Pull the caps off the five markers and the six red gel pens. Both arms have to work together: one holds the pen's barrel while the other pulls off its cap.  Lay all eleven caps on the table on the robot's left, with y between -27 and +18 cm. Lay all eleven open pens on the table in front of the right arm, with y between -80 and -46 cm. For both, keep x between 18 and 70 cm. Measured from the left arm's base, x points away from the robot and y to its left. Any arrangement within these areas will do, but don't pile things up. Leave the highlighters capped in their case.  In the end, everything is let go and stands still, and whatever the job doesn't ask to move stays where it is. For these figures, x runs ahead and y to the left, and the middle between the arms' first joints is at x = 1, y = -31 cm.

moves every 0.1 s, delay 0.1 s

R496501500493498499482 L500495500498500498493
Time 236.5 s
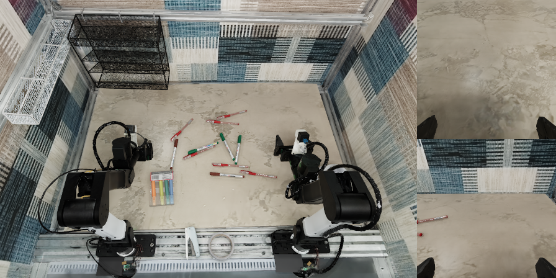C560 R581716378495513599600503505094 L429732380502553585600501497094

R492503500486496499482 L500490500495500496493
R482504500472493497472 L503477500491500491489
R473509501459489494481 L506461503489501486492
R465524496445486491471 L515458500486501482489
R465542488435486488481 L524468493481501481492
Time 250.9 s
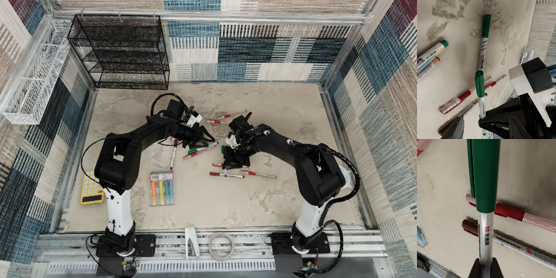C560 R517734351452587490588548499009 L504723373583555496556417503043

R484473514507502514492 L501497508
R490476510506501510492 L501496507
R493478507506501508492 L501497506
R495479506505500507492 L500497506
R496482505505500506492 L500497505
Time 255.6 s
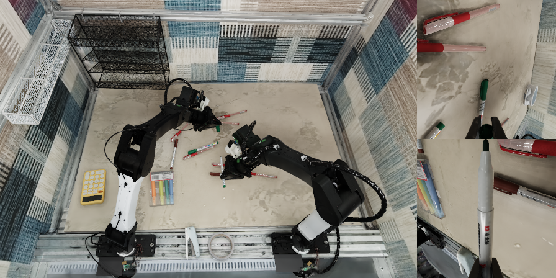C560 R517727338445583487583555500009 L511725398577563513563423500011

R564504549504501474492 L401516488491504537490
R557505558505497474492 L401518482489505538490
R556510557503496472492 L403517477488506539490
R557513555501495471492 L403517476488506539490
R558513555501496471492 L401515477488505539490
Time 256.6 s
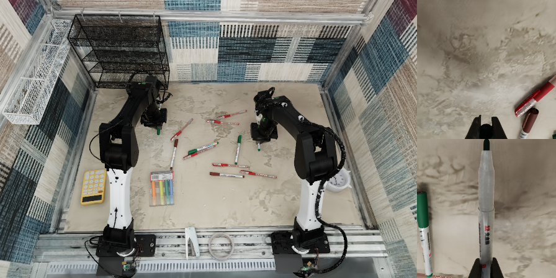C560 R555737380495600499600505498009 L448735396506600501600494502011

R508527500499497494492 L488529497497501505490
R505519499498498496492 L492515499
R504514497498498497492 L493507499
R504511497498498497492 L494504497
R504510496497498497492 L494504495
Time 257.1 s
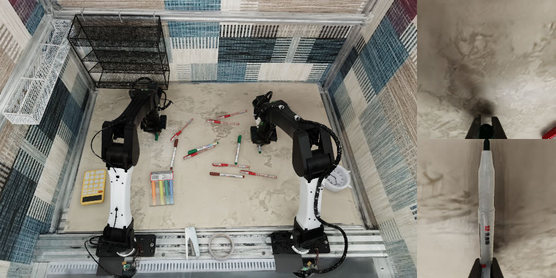C560 R556742381498600500600502499009 L445743396500600500600500500011

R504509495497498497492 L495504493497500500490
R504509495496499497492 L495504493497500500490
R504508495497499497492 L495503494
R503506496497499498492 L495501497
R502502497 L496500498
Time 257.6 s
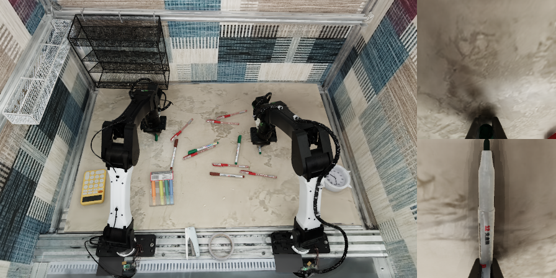C560 R557744381500600499600500500009 L445744396500600499600500500011

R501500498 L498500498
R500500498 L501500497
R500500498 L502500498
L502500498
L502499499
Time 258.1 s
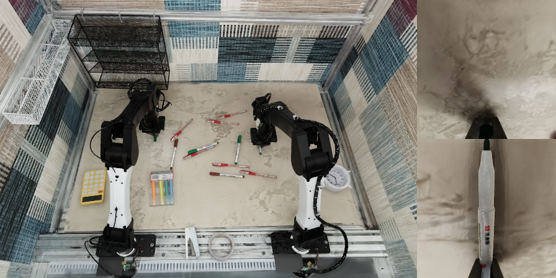C560 R557745381501600498600499501009 L444745395500600499600500500011

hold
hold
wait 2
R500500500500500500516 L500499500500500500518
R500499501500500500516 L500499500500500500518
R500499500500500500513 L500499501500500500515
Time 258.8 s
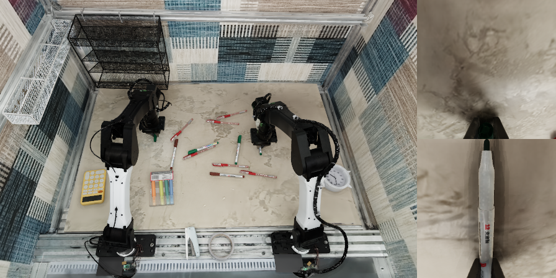C560 R557745380501600498600499501017 L444745395500600498600500500020

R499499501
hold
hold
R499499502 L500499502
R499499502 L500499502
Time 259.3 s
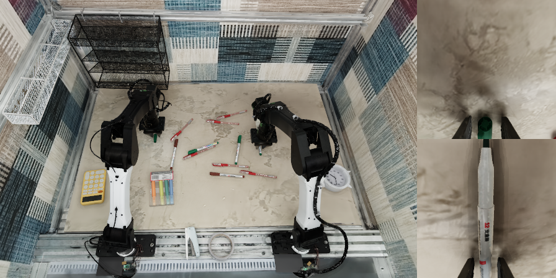C560 R557745380501600497600499501023 L444745395500600498600500500028

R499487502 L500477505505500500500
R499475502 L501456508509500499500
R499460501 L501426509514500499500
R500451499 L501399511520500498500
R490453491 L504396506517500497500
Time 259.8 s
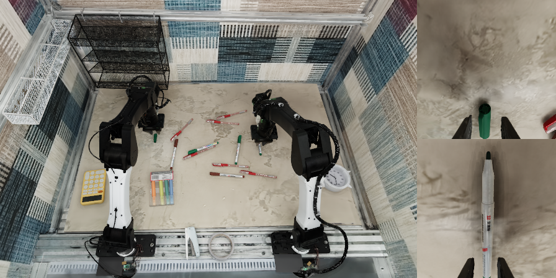C560 R557739382501600497600499501023 L444736396500600502600500500028

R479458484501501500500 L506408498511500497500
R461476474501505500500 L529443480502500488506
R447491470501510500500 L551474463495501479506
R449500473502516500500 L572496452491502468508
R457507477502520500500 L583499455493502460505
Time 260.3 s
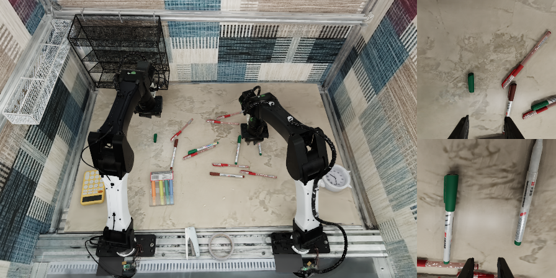C560 R543732376502600496600498501023 L451711393511599512599488500035

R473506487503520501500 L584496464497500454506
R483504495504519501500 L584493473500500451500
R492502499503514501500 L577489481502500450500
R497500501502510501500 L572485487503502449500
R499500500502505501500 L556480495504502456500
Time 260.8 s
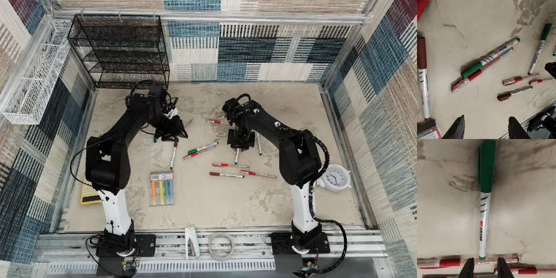C560 R533734371502600497599498484023 L478718374556583498583444505042

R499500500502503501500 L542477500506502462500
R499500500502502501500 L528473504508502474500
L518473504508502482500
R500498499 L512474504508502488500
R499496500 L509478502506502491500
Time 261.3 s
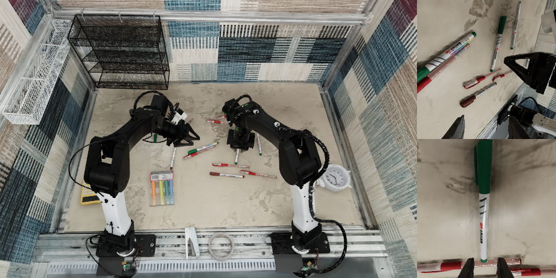C560 R533735370502600497598498481023 L489718373579561498561421507042

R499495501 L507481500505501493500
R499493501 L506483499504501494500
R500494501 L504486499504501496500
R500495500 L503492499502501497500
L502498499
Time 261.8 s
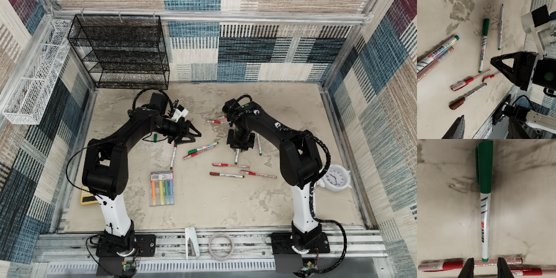C560 R533734371501600498598499481023 L491713373583556500556417502042

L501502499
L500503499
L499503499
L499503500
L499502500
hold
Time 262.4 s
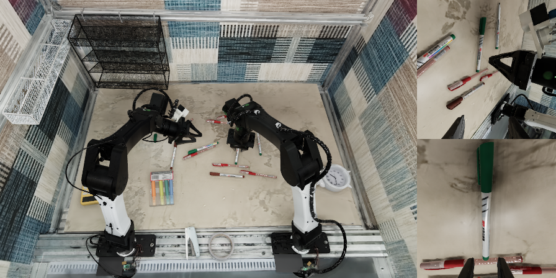C560 R533734371501600499598499481023 L491712373584555499555416502042

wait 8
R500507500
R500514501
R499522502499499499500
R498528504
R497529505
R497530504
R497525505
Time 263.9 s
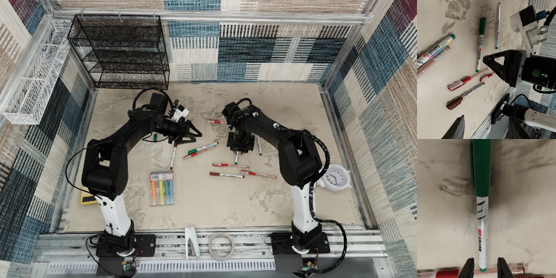C560 R533739370502600498598498481023 L491712373584555499555416502042

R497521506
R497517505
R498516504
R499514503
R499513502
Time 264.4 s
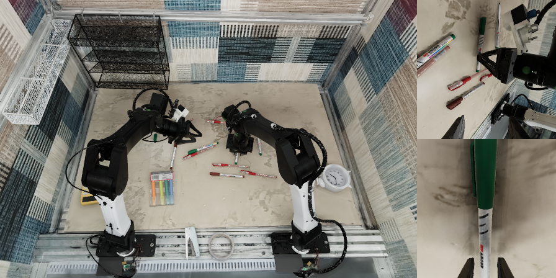C560 R533743370501600499598499481023 L491712373584555499555417502042

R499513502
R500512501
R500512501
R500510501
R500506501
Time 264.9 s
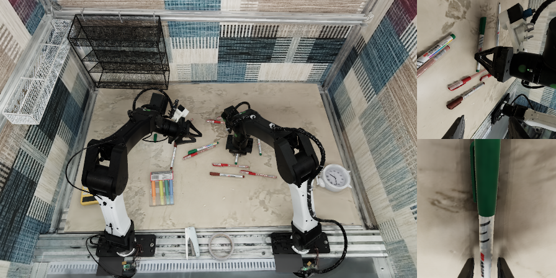C560 R533745371501600498598498481023 L491712373583555499555417502042

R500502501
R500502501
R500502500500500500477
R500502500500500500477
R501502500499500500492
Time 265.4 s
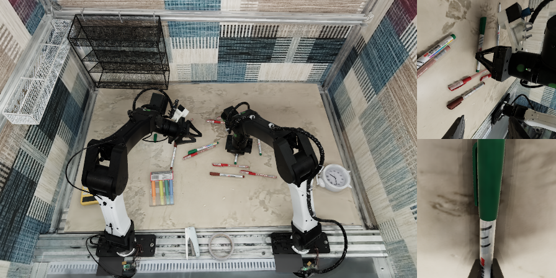C560 R532745371501600499598499481009 L491712373583555499555417502042

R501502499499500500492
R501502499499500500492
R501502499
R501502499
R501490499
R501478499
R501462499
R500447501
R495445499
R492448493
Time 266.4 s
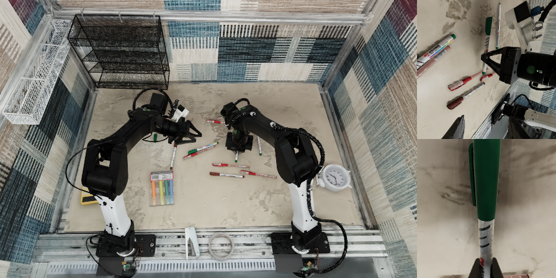C560 R532739371502600497598497482009 L491712373583555499555417502042

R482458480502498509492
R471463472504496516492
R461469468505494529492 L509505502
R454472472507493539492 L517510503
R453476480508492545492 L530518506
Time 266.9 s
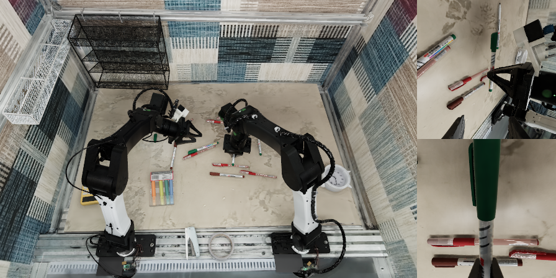C560 R526733362491599495599508487009 L492713373583555499555417502042

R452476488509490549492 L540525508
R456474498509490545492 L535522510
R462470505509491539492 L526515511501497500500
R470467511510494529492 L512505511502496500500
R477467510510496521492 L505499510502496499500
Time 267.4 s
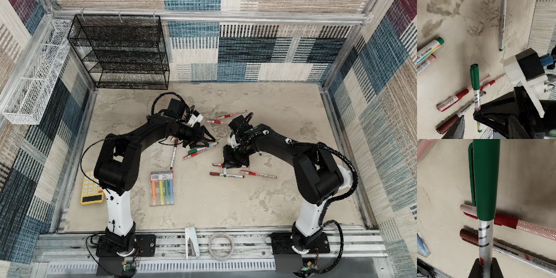C560 R517735353453588492588546493009 L505721372583556496556417502042

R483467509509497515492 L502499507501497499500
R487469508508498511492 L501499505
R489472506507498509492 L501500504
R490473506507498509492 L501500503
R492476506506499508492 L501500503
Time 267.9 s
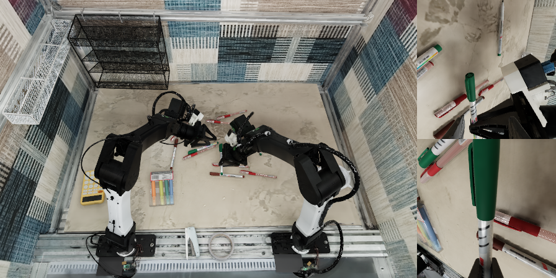C560 R514733354445583494583555496009 L505721374583556498556417502042

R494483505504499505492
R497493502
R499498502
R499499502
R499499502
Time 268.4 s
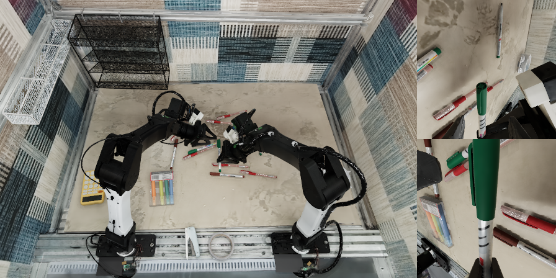C560 R512727355440580497580560500009 L506721375583556499556417502042

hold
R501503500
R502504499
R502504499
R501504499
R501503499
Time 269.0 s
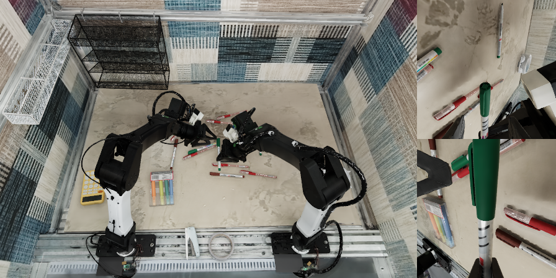C560 R511726356440580498580560500009 L506721375583556499556417502042

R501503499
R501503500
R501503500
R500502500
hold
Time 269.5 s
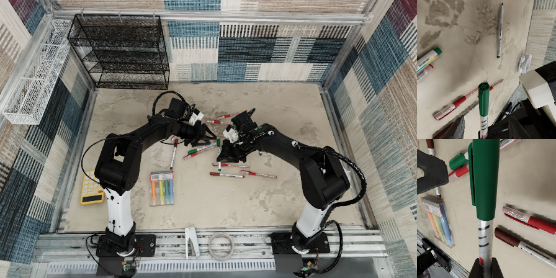C560 R512727355440580497580560500009 L506721375583556499556417502042

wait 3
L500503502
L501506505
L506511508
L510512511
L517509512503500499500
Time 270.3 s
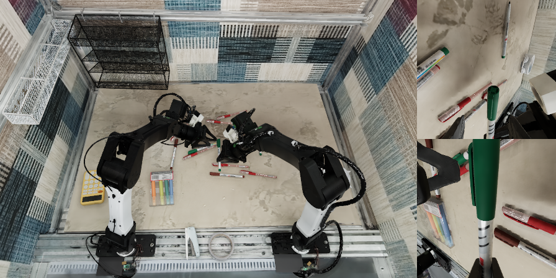C560 R512727355440580497580560500009 L506725375582557498557418505042

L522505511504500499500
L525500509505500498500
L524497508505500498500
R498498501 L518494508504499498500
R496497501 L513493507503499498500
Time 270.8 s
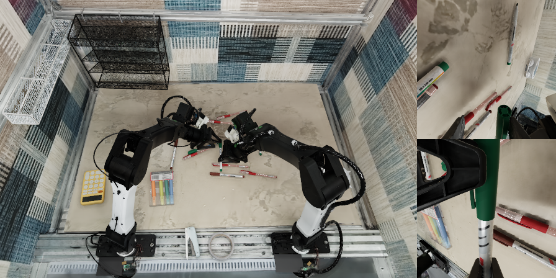C560 R513728356442581497581558498009 L511730376582557498557418504042

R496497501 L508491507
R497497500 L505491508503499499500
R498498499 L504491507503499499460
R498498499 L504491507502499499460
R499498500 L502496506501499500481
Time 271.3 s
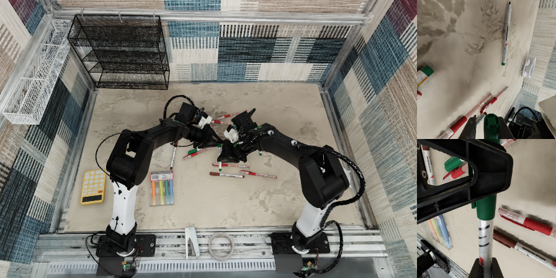C560 R512728356441581497581559499009 L514729376583555498555417502016

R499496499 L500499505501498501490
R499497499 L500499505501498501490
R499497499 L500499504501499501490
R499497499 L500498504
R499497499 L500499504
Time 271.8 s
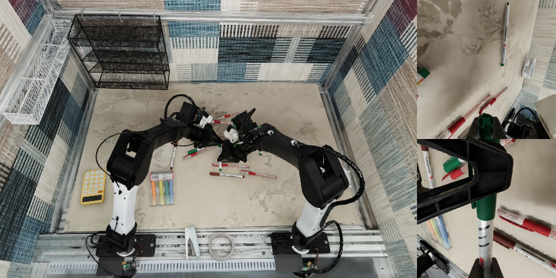C560 R512728356441581497581559499009 L515729376583556498556417502011

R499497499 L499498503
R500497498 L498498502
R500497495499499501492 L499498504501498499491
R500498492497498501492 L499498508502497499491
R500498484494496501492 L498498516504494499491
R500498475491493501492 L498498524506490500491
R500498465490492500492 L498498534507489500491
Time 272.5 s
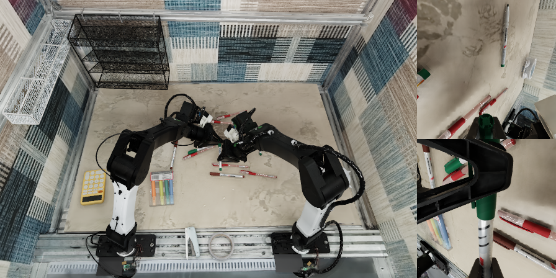C560 R512728357441581498581559499009 L515728377583556499556417502011

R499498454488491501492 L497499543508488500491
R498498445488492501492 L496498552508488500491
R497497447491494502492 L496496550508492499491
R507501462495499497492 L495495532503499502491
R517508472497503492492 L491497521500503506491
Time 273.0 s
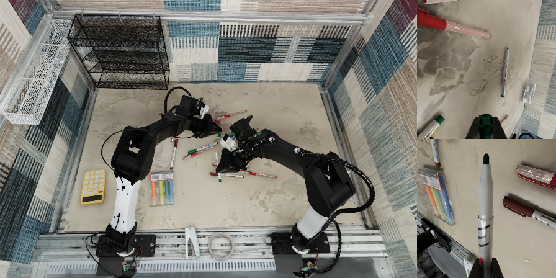C560 R510725342439578486579562503009 L514729393581557514558418503011

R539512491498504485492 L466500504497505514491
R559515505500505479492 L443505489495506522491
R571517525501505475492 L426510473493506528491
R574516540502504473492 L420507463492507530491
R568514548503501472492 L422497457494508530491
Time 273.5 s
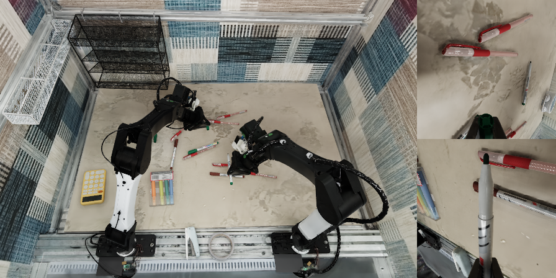C560 R524724343448585490585553499009 L498732399566574513574433506011

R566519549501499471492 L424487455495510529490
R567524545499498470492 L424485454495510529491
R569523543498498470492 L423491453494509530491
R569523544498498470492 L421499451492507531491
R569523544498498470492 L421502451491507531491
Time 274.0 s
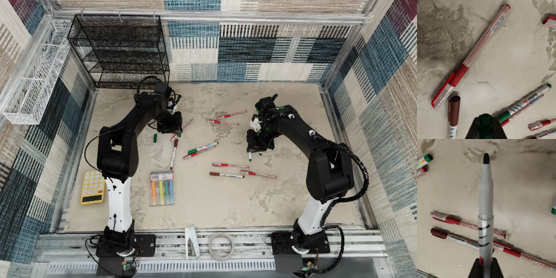C560 R544725367470595500595530500009 L469731389534594508594466505011

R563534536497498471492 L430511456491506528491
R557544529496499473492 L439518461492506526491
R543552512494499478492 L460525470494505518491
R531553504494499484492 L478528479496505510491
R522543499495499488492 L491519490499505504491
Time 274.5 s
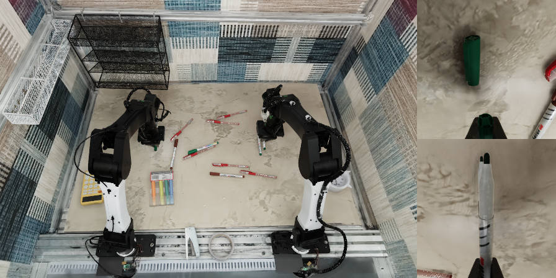C560 R560734382492600502600508500009 L446740378502600498600498504011

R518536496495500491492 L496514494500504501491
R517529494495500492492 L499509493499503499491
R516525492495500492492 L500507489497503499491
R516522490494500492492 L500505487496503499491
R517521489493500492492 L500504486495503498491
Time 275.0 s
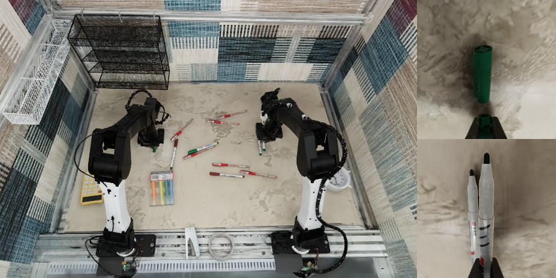C560 R561740384494600504600506501009 L444743379498600502600502502011

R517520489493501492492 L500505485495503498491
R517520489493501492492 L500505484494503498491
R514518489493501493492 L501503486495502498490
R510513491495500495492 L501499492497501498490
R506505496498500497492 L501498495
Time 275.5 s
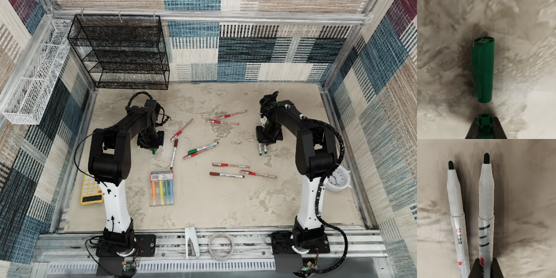C560 R563744383499600500600501501009 L444745377498600500600502500011

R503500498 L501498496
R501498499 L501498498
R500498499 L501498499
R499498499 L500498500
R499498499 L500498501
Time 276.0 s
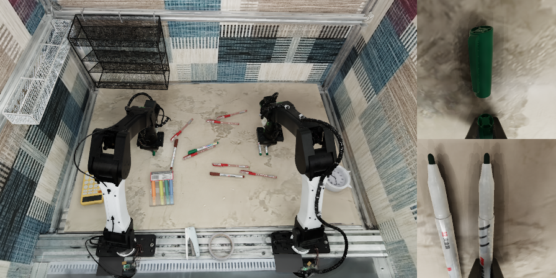C560 R564745382501600499600499501009 L444745376499600498600501500011

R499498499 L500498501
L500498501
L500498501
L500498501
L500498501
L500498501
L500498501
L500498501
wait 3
